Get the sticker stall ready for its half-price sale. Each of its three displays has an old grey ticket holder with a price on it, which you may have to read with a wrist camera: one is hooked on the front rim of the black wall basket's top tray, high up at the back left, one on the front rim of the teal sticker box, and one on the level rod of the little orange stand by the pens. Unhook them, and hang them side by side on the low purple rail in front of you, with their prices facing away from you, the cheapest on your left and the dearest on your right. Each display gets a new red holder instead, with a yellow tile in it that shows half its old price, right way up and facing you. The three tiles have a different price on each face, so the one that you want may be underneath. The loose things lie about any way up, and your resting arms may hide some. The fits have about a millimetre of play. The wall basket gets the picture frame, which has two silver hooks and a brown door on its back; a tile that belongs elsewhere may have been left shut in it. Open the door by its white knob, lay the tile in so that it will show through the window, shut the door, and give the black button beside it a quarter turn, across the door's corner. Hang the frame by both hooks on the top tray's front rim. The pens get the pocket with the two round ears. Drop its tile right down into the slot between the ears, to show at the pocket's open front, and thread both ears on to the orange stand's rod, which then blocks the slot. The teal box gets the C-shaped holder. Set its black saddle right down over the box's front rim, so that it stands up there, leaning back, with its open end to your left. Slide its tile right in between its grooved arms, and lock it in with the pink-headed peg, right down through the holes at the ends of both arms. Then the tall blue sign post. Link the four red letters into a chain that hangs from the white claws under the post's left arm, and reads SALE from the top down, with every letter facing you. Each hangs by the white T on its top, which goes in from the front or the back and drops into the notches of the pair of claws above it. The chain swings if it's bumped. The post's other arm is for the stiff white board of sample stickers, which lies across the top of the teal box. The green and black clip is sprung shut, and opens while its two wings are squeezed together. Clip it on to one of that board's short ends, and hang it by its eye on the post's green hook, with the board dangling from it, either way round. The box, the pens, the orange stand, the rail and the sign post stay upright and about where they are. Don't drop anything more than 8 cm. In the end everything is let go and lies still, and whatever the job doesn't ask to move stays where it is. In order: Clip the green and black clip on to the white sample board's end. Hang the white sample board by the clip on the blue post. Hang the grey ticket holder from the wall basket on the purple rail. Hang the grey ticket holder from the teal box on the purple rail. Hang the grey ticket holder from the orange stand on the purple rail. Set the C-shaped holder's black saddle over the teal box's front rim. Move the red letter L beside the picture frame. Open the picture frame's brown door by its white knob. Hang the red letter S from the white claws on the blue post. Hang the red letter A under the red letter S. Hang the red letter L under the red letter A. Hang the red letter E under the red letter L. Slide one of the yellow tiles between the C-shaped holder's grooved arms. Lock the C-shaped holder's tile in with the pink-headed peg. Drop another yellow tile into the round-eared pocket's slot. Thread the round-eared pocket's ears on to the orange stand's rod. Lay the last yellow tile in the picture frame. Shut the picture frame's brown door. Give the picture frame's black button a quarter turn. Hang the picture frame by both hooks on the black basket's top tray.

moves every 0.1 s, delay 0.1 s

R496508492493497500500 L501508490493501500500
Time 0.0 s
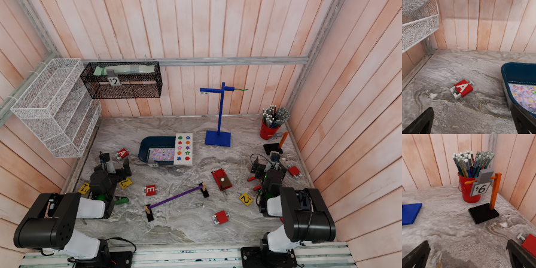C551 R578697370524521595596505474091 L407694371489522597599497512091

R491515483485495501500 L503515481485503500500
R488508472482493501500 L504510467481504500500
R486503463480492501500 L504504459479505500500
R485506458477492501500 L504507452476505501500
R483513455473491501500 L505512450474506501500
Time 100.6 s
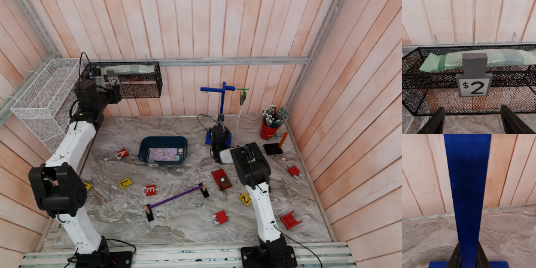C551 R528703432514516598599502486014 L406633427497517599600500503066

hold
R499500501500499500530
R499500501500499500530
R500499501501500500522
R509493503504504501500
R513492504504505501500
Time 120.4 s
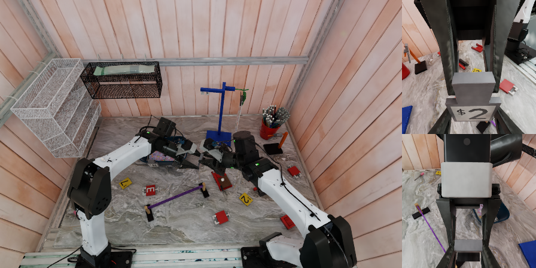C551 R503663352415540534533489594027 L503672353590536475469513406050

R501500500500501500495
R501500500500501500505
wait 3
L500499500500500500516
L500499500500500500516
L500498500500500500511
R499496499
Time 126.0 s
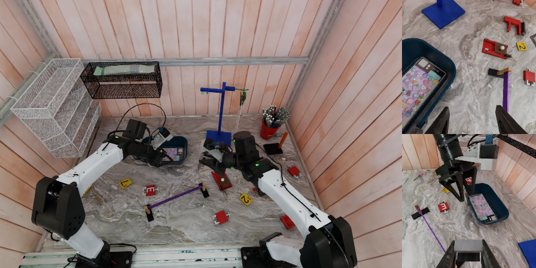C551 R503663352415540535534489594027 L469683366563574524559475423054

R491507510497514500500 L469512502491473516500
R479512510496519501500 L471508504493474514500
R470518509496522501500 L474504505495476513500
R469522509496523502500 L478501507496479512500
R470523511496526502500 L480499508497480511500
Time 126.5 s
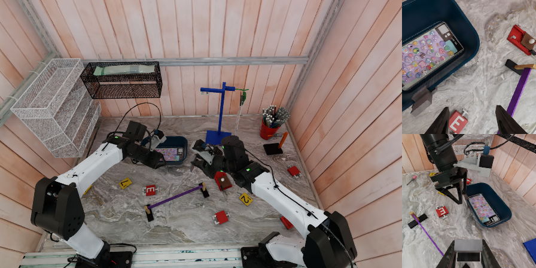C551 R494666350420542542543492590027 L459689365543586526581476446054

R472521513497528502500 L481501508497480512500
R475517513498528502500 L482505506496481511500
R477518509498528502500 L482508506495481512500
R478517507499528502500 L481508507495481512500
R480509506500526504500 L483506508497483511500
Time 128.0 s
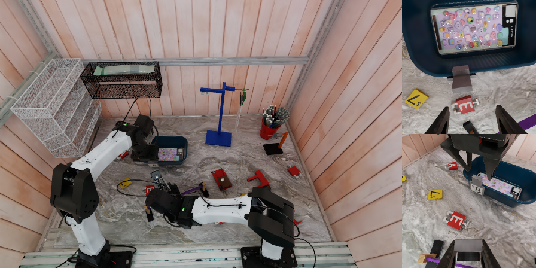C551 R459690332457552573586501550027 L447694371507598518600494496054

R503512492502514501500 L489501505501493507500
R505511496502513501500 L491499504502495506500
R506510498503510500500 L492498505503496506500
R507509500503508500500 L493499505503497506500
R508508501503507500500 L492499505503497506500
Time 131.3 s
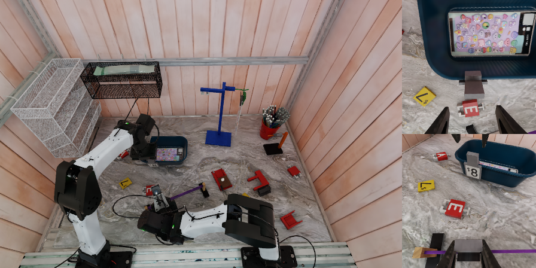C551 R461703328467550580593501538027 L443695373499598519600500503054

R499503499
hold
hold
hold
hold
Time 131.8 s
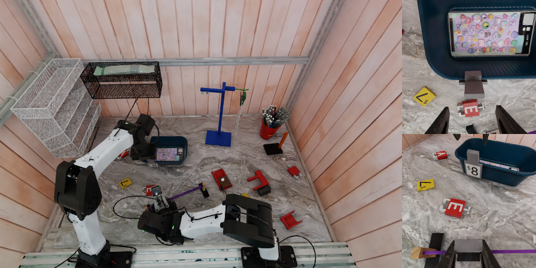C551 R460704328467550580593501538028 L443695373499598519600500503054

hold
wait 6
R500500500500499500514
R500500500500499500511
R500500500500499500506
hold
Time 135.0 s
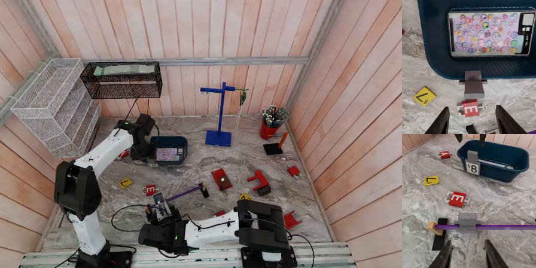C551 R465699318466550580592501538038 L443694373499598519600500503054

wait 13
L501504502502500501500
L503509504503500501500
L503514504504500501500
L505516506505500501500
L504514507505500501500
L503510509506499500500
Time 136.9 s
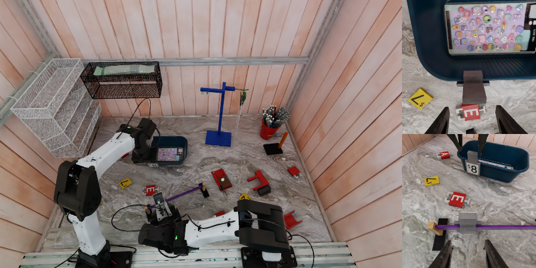C551 R464698318466550580592501538038 L444700371499598518600501502054

L502505510506499500500
L501505510505499500500
L501504510504499500500
L500506510504499501500
L499508509503499501500
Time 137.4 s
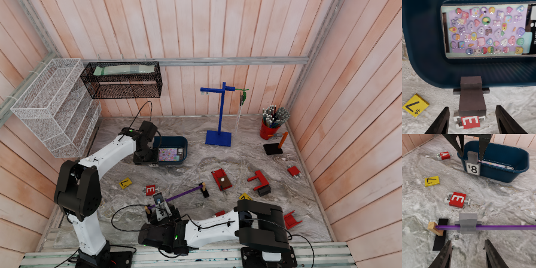C551 R464698318466550580592501538038 L444703372500598521600500501054

L499509507
L499507507
L499506506
L499505506
L499505505
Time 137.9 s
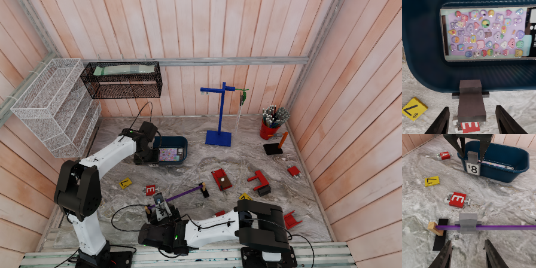C551 R464698318466550580592501538038 L445703373500597523600500501054

L498506505
L498506504
L499506503
L499506501
L500506500
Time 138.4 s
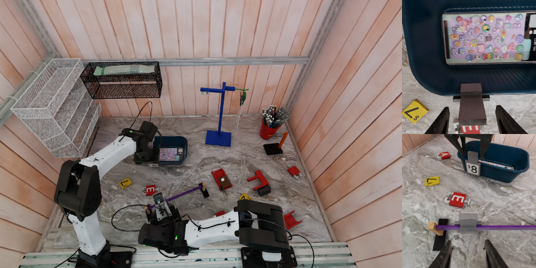C551 R464698318466550580592501538038 L444704374499597525600501502054

L500504499
hold
hold
hold
L500500500500500500468
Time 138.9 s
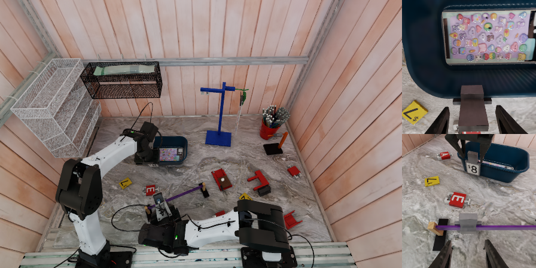C551 R464698318466550580592501538038 L444705374498597524600501502054

L500500500500500500468
L500500500500500500483
L500500500500500500495
L500500500500500500495
L500500500500500500495
L500500500500500500505
hold
L500497499
L500494499
L501487497
L501479495
L501471494
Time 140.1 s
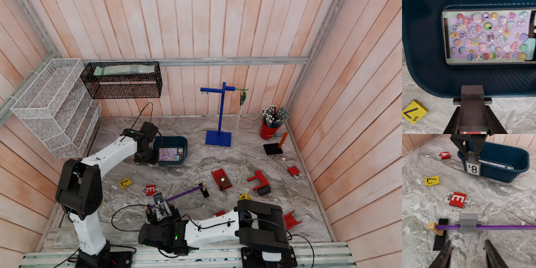C551 R464698318466550580592501538038 L444705374498597523600501503028

L502464495
L502457493
L502452490503501499500
L502458491503501499500
L501467494503501499500
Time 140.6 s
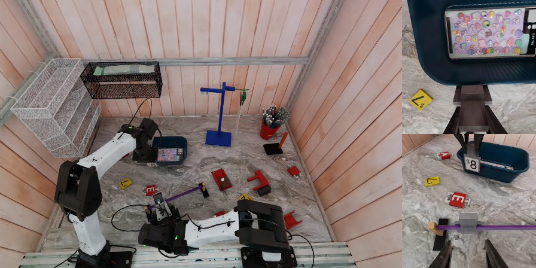C551 R464698318466550580592501538038 L444698372497598520600502502028

L501477496503500499500
L501482498503500499500
L501482500504500499500
L502482500504500498500
L502482501504500498500
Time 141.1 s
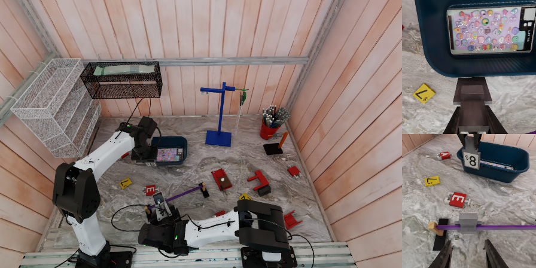C551 R464698318466550580592501538038 L444695370497598520600502502028

L502485502504500498500
L501492502
hold
L500503500
L500503500
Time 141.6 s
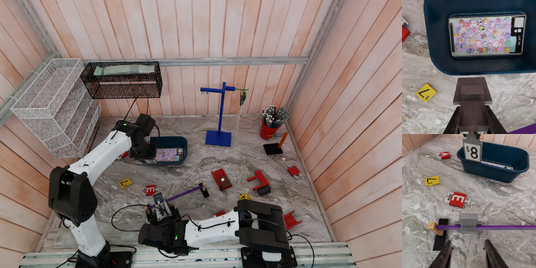C551 R464698318466550580592501538038 L445690371499597524600501502028

L500503500
L500503500
L500503500
L500503500
L500503500
L500503500
L500503500
L500503500
L501503500
L501503500
L500503500
L500503499
L500503499
R514502506498508502500 L502502497498509502500
R528504511497515504500 L504502496498516504500
R529504511497515504500 L504501496498516504500
R537502516497516504500 L506500494498518504500
R545502522498518504500 L508499492498519504500
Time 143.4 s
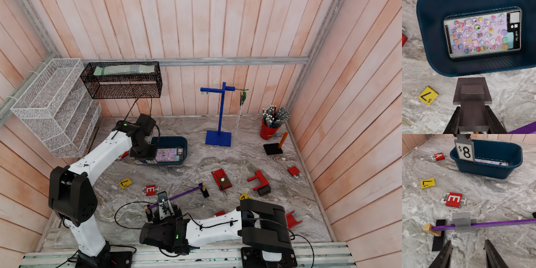C551 R468698320470552580595509530038 L446690370500597524600503490028

R547502523498518504500 L509498492498518504500
R548501523498518505500 L510496491498520504500
R548502523498518505500 L511495491498521504500
R546503521498517504500 L510494493498519504500
R547503521498518504500 L511492494499520504500
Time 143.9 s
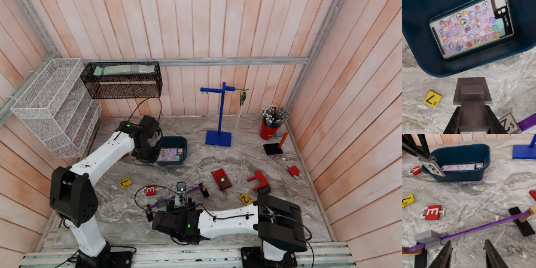C551 R481695328480552583598518512038 L449690368500598522595506471028

R547503521497518504500 L511491494499520503500
R545505519497517503500 L510492494499519503500
R546504519496517504500 L511493493498520503500
R547506518496517504500 L512492494498521504500
R544507515495515504500 L511493494499519503500
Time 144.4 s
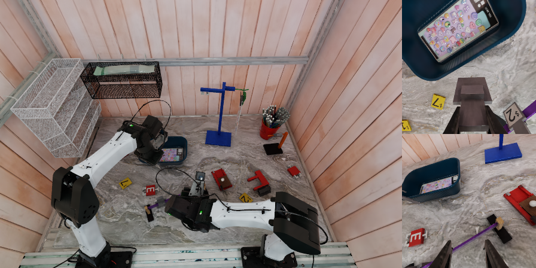C551 R495692337492553584595528491038 L452688365501598520586509450028

R544507516495516504500 L511493493498520503500
R544507516494516505500 L510493492498520504500
R541509514494514504500 L510492493499519503500
R542509514494514504500 L511492493499520503500
R542509514493515504500 L511493493498521504500
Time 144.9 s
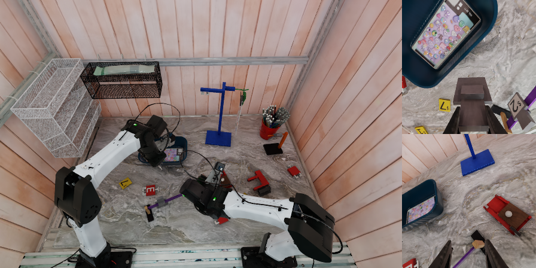C551 R509690345504556583588538470038 L456687363501598519573512432028

R539509512493514503500 L510492494498519503500
R540509513493514504500 L511493493498520503500
R540507513493514505500 L511494491498520504500
R536506512494513505500 L510494492498519503500
R537505514493514506500 L511493492498520503500
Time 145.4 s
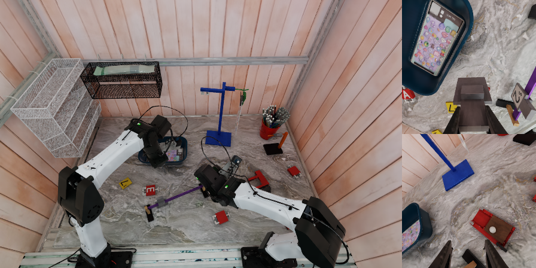C551 R524689353515560578576543452038 L460686361502599517555513417028

R536503515493514507500 L510493492498520503500
R532501514494513507500 L510493493498519503500
R533500515494514507500 L511494492498520503500
R533502515494514508500 L511494492498521503500
R530503513494512507500 L510495492498519503500
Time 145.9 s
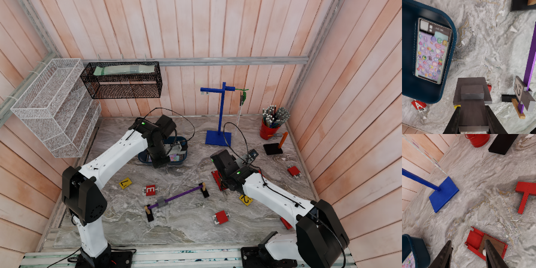C551 R538687361523565572561548437038 L464684359502599516535514407028

R533505515493513507500 L511495491498520503500
R533508515491514507500 L512496491497521503500
R530509514491513507500 L510497492497519503500
R531508515492513507500 L510498492497519502500
R531508515492512507500 L510499490497520502500
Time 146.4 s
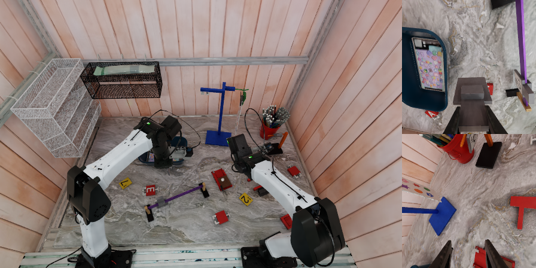C551 R551683369529570565542552426038 L468683357502599514512514402028

R529507515492511507500 L510499491498519502500
R531507517492512507500 L512500491498520502500
R531507517492512507500 L512501491498521502500
R529508516492511507500 L511501492497519502500
R531509516492511507500 L511501492497520501500
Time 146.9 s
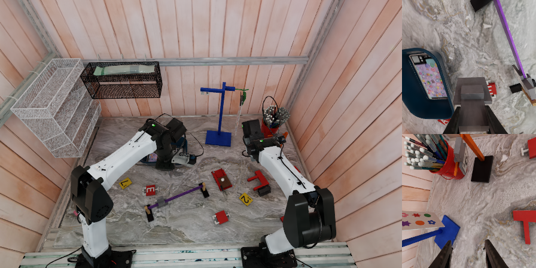C551 R564680379533575558525553419038 L472685354501599513490513401028

R532509516491512508500 L511502491497520501500
R530509515491511508500 L510502491497519501500
R531510515491512508500 L511502490497520501500
R532511514491512509500 L512504490497521502500
R531512513491512508500 L512503491497520501500
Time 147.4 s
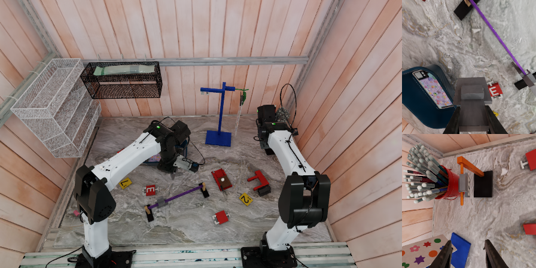C551 R578676389534579550506552415038 L475686352502599510466510407028

R532512514491512509500 L512503491497520501500
R531512514491512509500 L512502491497520501500
R531512515491512509500 L511501492497519501500
R520516506491509507500 L513502490497522501500
R509520496491505505500 L514503488497525502500
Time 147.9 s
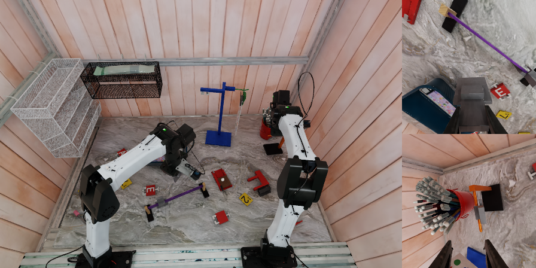C551 R591673399535582545490551415038 L479688350501600509447508415028

R500522490491503504500 L515504487496527502500
R499520492492502503500 L516504487496528502500
R500518495494501502500 L514505487496529503500
R500517496494501502500 L513505486496529503500
R500516497495501501500 L514504486496527503500
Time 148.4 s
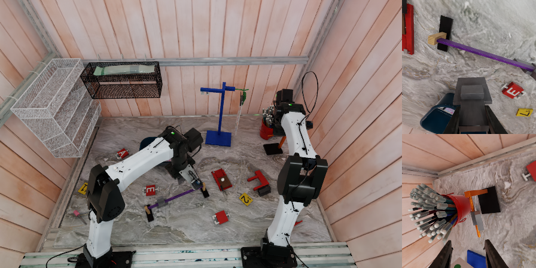C551 R592675398534585541486547413038 L485691347501600507421505438028

R500513498496501501500 L514504487496524503500
R500507499 L513507488496519502500
R501502499 L511509488496515502500
L507507490497510501500
L505509491497506501500
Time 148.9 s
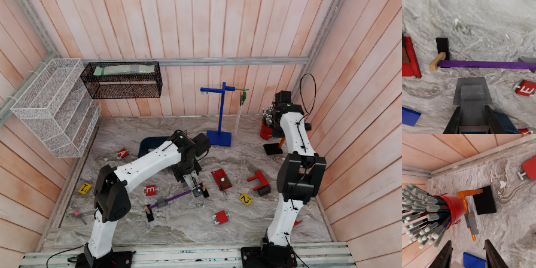C551 R592678397533587537485544411038 L490694344500600505410503456028

L503510491497504501500
L501513491497502501500
L501510491497502501500
L501508492497502501500
L502506493
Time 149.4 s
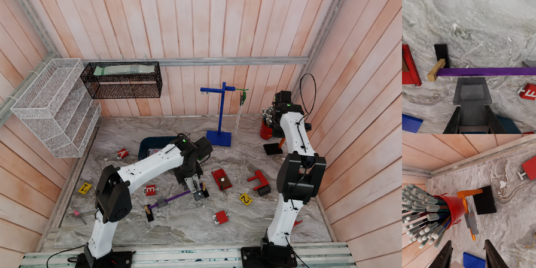C551 R592678397533587537485544411038 L491697343500600505409502459028

L501509491497501501500
L500510491497501501500
L499507491497501501500
L500503493
L500501494
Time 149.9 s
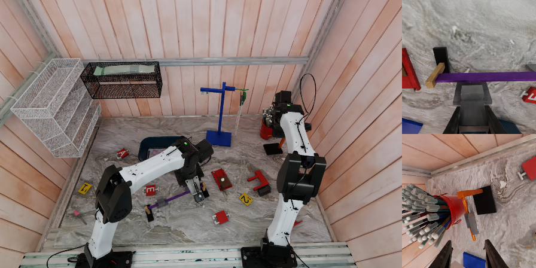C551 R592678397533587537485544411038 L491700342500600505409502460028

L499500494
L499500493497501501500
L498500493497501501500
L498500494
L498500495
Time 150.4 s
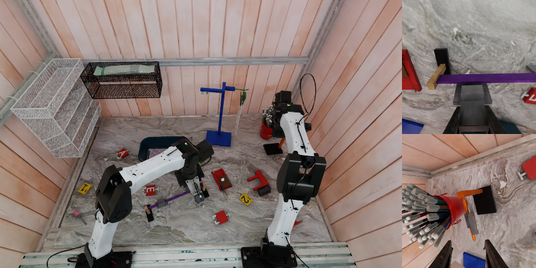C551 R592678397533587537485544411038 L492700342500600504408502460028

L498500497
hold
hold
hold
hold
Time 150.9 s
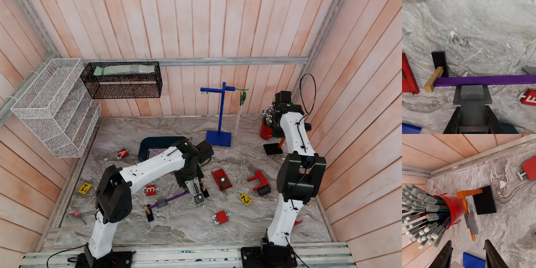C551 R592678397533587537485544411038 L491700340499600503408500460028

hold
L501502500
L501505499
L501509499
L501511499
L502510501
L503509503
L503509503
L503510503
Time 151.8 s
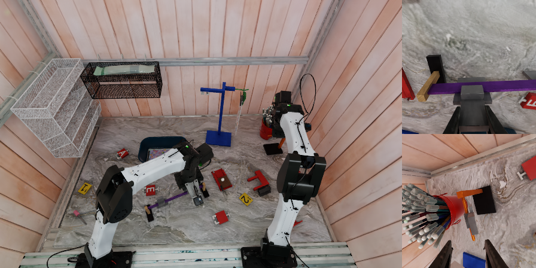C551 R592678397533587537485544411038 L491703339498600502408499460028

L503508502
L503506502
L503504502
L503503502
L502503502
